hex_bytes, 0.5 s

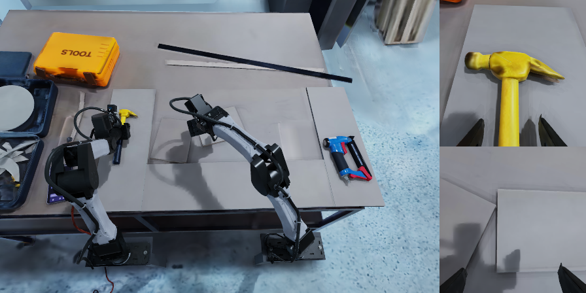R -48 875 557, -9 86 50, 96 -7 29, 91. L -421 950 598, -2 64 77, 100 0 3, 55. Camera 985, 1 89 47, 100 -1 0

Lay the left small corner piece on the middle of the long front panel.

80980380080B81481501080D8047FC80080080066A
